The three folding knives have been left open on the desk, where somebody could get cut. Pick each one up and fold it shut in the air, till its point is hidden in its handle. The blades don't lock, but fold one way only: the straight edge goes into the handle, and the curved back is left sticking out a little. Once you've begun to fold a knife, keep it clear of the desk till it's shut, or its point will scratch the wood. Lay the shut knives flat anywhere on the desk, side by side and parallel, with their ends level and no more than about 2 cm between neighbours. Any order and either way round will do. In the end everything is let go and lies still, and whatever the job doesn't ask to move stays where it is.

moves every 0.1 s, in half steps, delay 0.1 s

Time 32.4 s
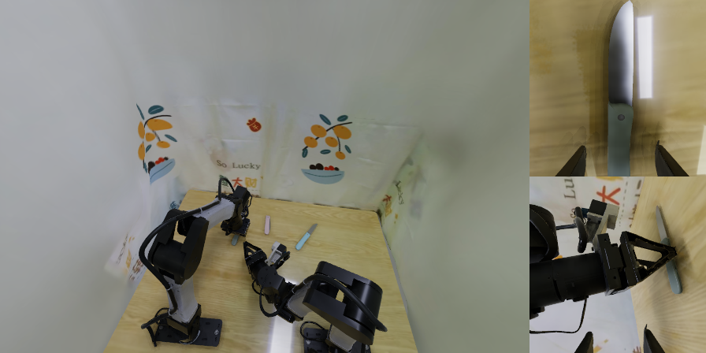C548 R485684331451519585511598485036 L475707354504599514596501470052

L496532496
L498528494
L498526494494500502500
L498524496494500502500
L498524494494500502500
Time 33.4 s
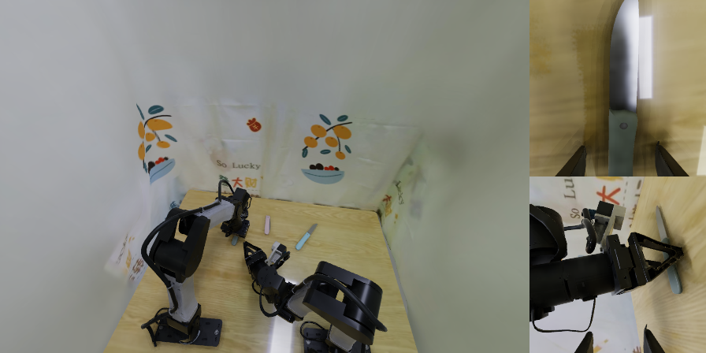C548 R485684331451519585511598485036 L475710354504599513596500470052

L500510498
L500510498
L500510498
L500510498
L500510498
L500510498
L500510498
L500502502
L502494506
L502494506498500500460
L502494506498500500460
L496494506500500504477
L496492506502500504489
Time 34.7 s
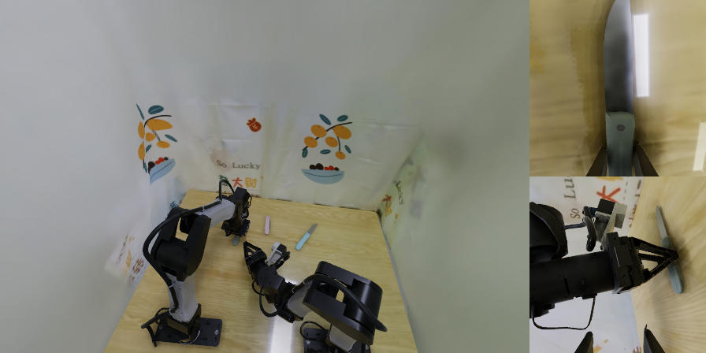C548 R485684331451519585511598485036 L476710354506599511595498470020

L496492506502500504489
L495492506502500504489
L495480506
L496468506
L500452506502492500490
L507442507504484498490
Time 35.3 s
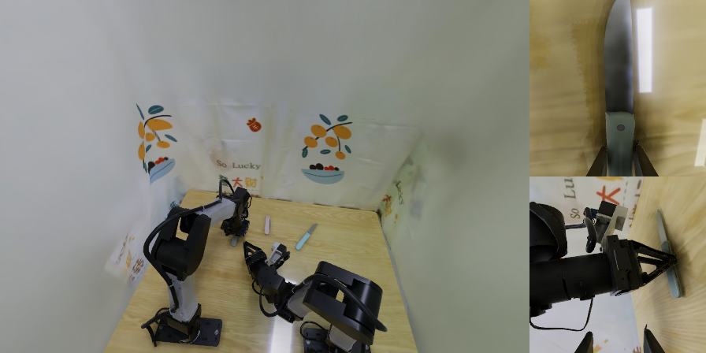C548 R485684331451519585511598485036 L474709353503600508595500470020

L508436505504472496490
L510432503505462494490
L514430501505454494490
L514426499505450494490
L516426499507446491490
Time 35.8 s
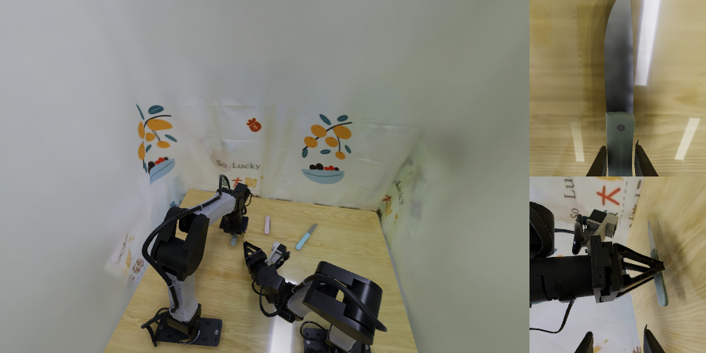C548 R485684331451519585511598485036 L473704351499600502599501484020

L518428497507444491490
L518432495505442492490
L521434492505444492490
L522444498507458491490
L524446496507462491490
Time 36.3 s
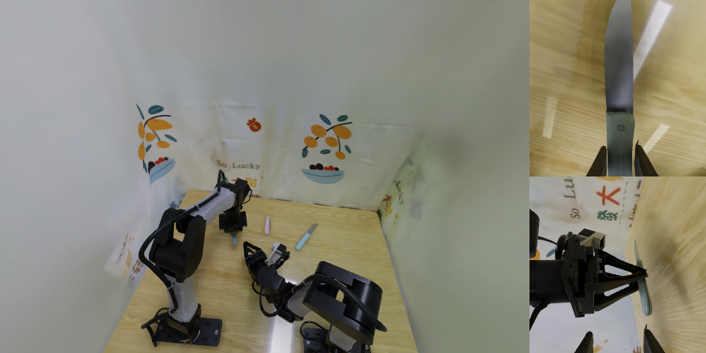C548 R485684331451519585511598485036 L472697348497600496599504516020

L524448494507464489490
L526448494507464489490
L524452496507474489490
L524452496507474489490
L524450494507474489490
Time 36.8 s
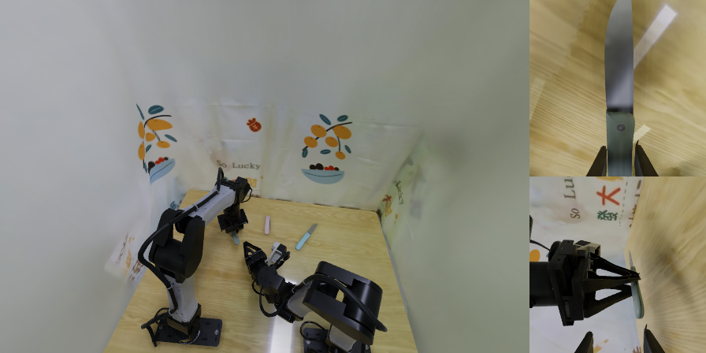C548 R485684331451519585511598485036 L472694346496600493593506537020

L523450492507470489490
L524452496509476489490
L524456500509484489490
L522460502509490491490
L520462500509494491490
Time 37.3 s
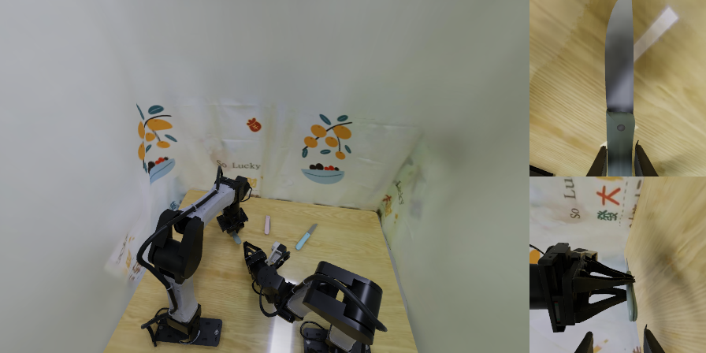C548 R485684331451519585511598485036 L473692345498600491587507549020

L520466500509496491490
L520466500509496491490
L516470501509498491490
L510480501506498496490
L506492500
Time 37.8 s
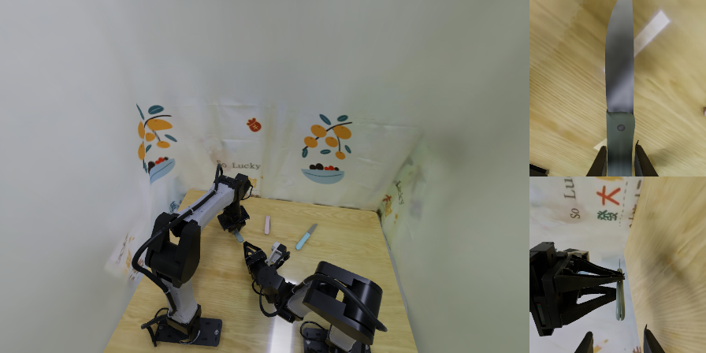C548 R485684331451519585511598485036 L475688345501600495586502551020

hold
hold
hold
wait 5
R497498510
R492496523500496502500
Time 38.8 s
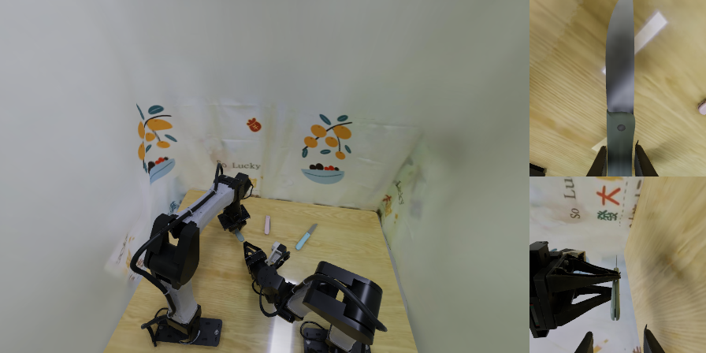C548 R485684331451519585511598485036 L476687345502600495586501551020

R485498533
R479502532
R476502524
R480500520
R485500517
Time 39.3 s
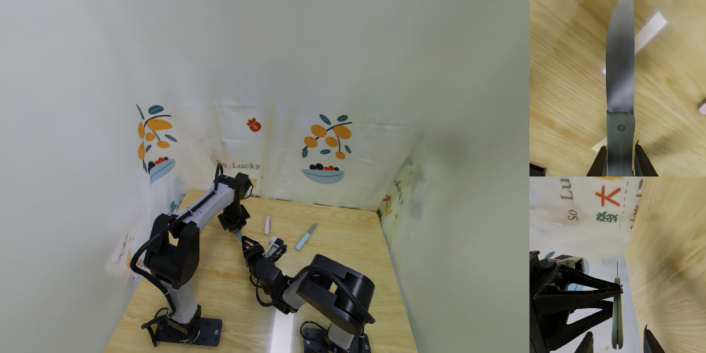C548 R483685337451519585510598484036 L476687345502600495586501551020

R487502517
R489502517
R487500517
R489498517
R491498511
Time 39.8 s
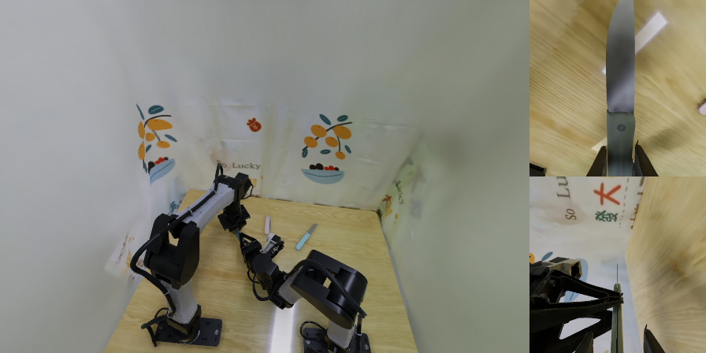C548 R481685340450519585510598484036 L476687345502600495586501551020

R496500506
R496500502500500498492
R498500502500500498492
hold
R498496502
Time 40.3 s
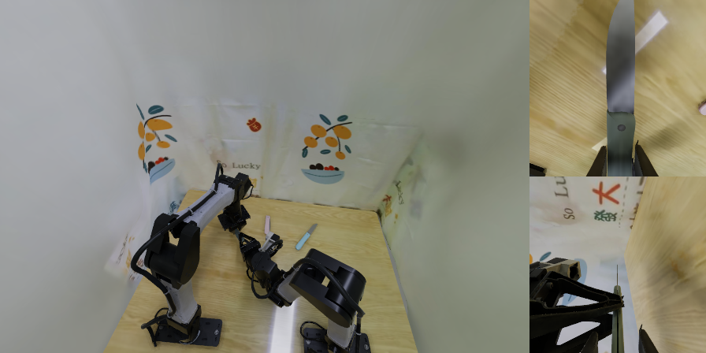C548 R480686341450520584511598484029 L476687345501600495586501551020

R498496502
hold
hold
hold
R500500502502500500472
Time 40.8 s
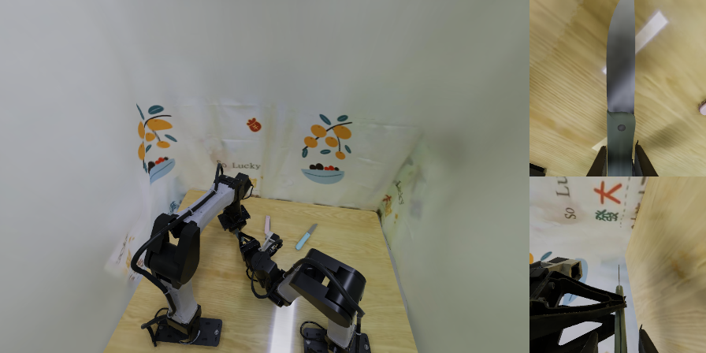C548 R480686341450519585511598484029 L476687345501600495586501551020

R500500500500500500472
R500498500500500502492
R500498500500500502493
R500498500500500502492
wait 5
L498498498500500500521
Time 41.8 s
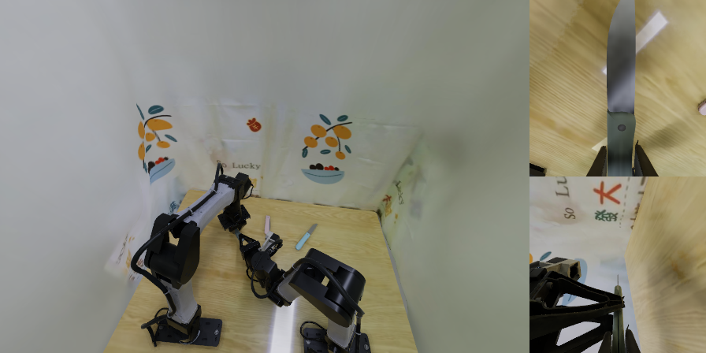C548 R480686341450519585511598484009 L476687345501600495586501551020

L496496498500500500521
L496484500500500500527
L494472502500500500514
L476468520502500498515
L455472534504500498509
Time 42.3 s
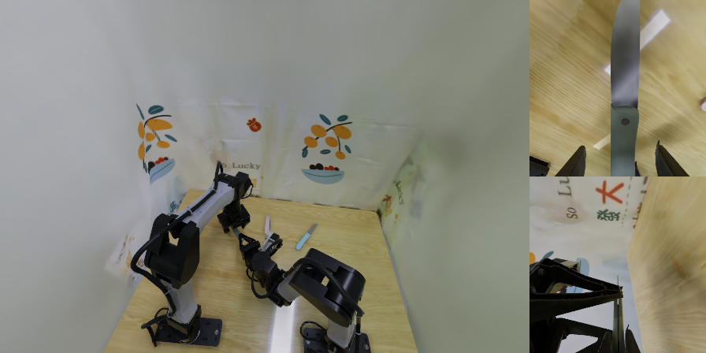C548 R480685341450518585510598485009 L475685345501600494586502551055

L428486532
L412500527
L415504517
L419522513500506502500
L420540508498506502500
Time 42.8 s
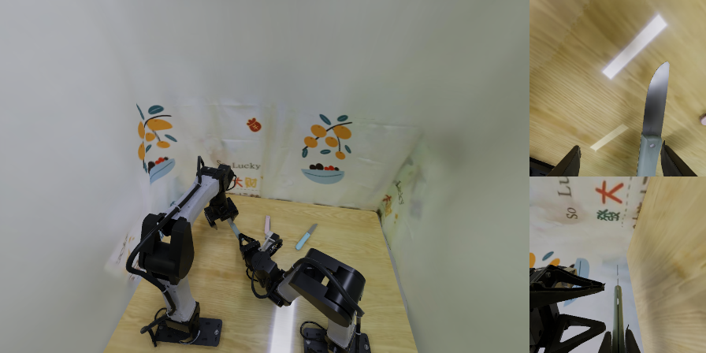C548 R480685341450518585510598485009 L463683350503600495585500553061

L440538503498506502500
L463542495498506502500
L483548489498506502500
L487544487
L487532487
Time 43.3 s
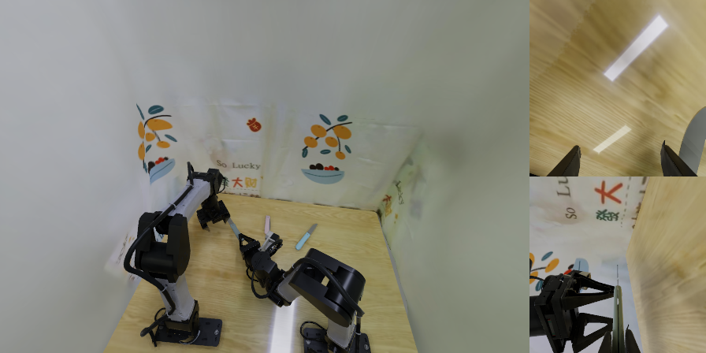C548 R480685341450519584510598484009 L456690351503600495586499550061

L498520502
L509516515
L524512528
L539504539
L551496532
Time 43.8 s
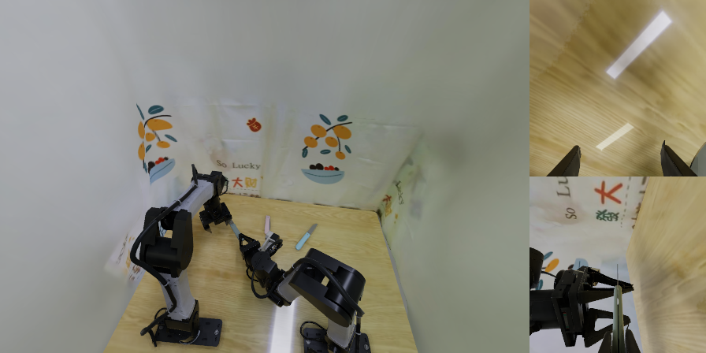C548 R480685341450519585510598484009 L458694353503600493587501549061

L556494520
L556492501502494502500
L555492488500492502500
L544488474500492502500
L532486471500492500500
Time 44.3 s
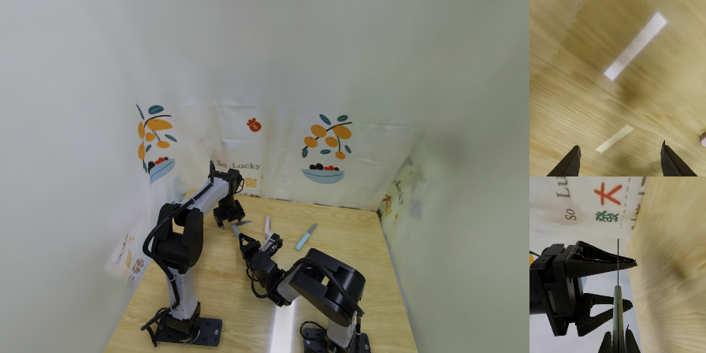C548 R480686341450519585510598484009 L470693355502600494588501548061

L520484472502492500500
L509482467502492500500
L503478466502494500500
L499478468504494500500
L498482472
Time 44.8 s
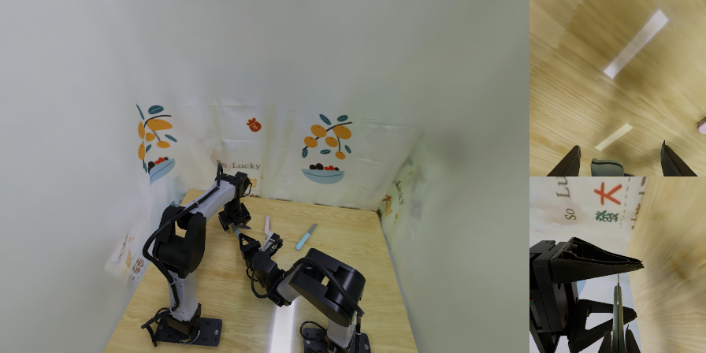C548 R480686341450519585510598484009 L475692350502600494587502549061

L498484472
L498486472
L496486478
L499486484502496500476
L501488490502496500476
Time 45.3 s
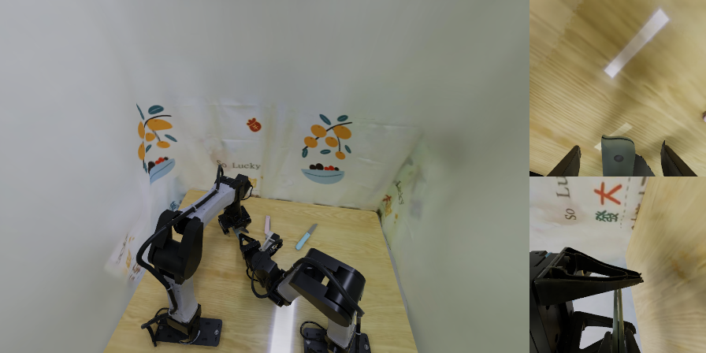C548 R480686341450519585510598484009 L475691347502600494587502550055

L501490492502498500489
L497488492
L496490494
L498490494
L498490494
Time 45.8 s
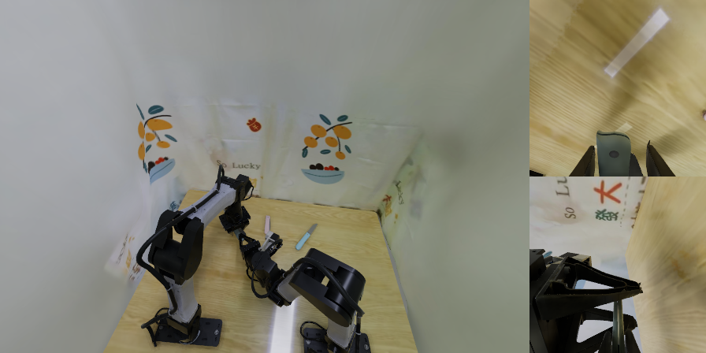C548 R480686341450519584510598484009 L476691346502600493587502550038

L496490494
L498492494502498500474
L498498494500498500474
L498502496500498500487
L498502496500500500489
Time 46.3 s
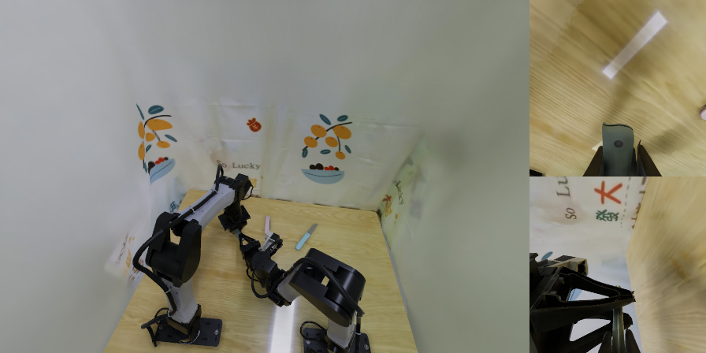C548 R480685341450519584510598484009 L476689346502600495586501551023

L500502496500500500489
L500502498498502500489
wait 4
R502500500500502498519
R502500500500502498519
R513496483502502500523
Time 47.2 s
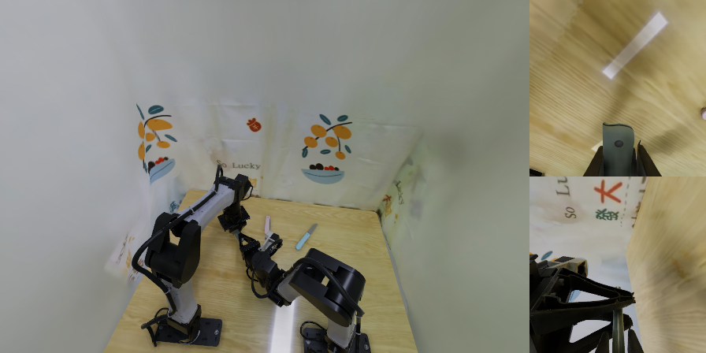C548 R480685341450519584510598484019 L475689345501600495586502551023

R521492468502500500510 L502502504
R532486447500500500505 L497504512
R535476435 L492506521
R548488450493500493505 L503514534504510500490
R562510473482500481505 L518520547506520500490
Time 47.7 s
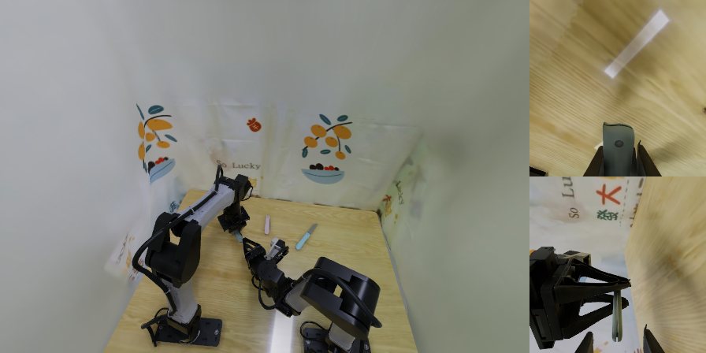C548 R486685333450521584513598483037 L475690345501600494587502549023

R570514496476498478508 L533524560512530501490
R571512510474494480506 L544524567516536501490
R545506508483492489500 L538518553512530501490
R537508509483486489505 L540518551512532503490
R545520512478486482505 L543522559516534503490
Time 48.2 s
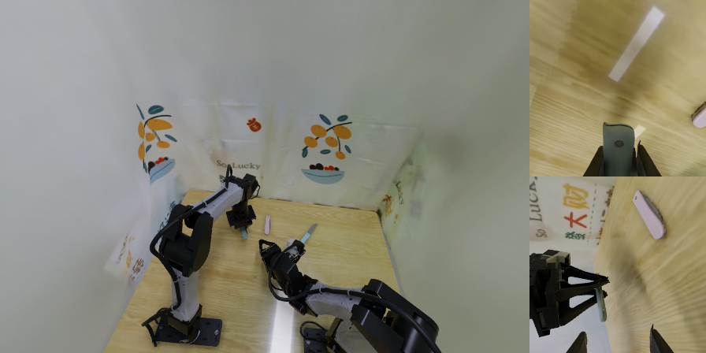C548 R501690333458543580528590466047 L481695352501600496594500533023

R541508517481486484500 L543520557516534503490
R532490525485484487505 L542524553514534505490
R528482530487482489505 L543522555514534505490
R528484530489484489500 L543520555516532503490
R510480523496484494500 L529514542512522503490
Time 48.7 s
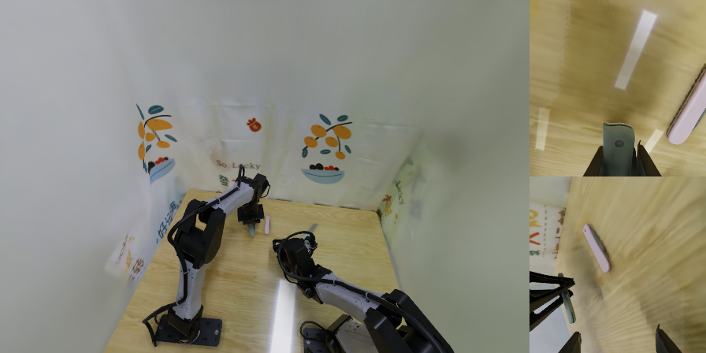C548 R516697335466565568542575449055 L490701360501600502599499511023

R506478522498484496500 L523510538512518503490
R510484519496486494500 L523508538512516503490
R512488521496490494500 L525510538512516503490
R506488520498490496500 L521508534510514503490
R505490518496490496500 L519506533510512501490
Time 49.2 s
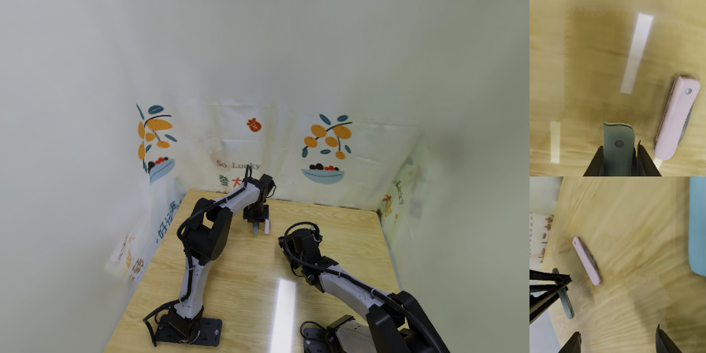C548 R521697337468571563548569446055 L494703363501600505600499500023

R505492516496492496500 L517504533510510501490
R503490518498492496500 L517506531510510501490
R503490518498494496500 L517506531510510501490
R503490518498494498500 L516506529510510501490
R499488516 L512504527508506501490
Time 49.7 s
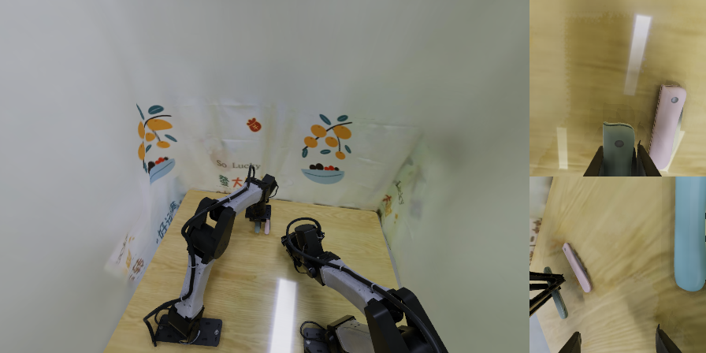C548 R524698339470576558553564444055 L497705365501600507600499492023

R495488512 L510500525508502501490
R491488511 L508500523508500501490
R491488511 L506500522508500501490
R493488511 L506500522508500501490
R493488513 L506500522506500502490
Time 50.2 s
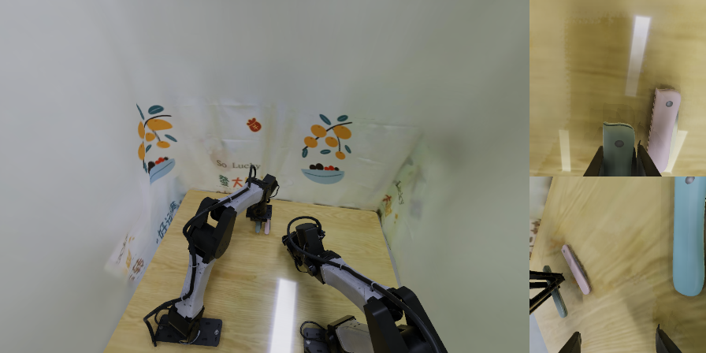C548 R525698339470576558553563444055 L498705366501600508599500490023

R493488511 L505500516
R494494504 L503500510
hold
hold
hold
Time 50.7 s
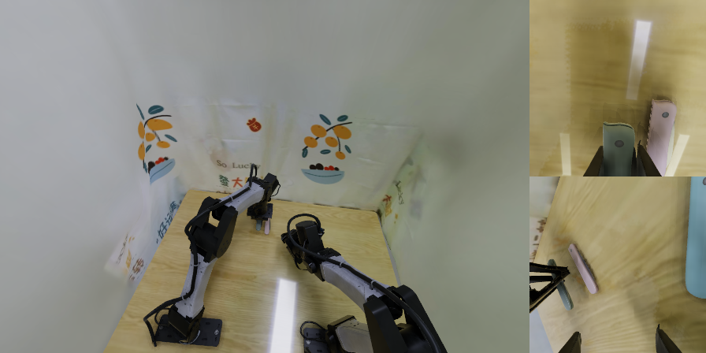C548 R524697341468575558553564445055 L498705368500600510599501490023

hold
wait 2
R514500505491498489500 L498510500
R527502508482498481500 L498520500
R525496516487498483500 L496522496
R522494518493496487500 L491524491
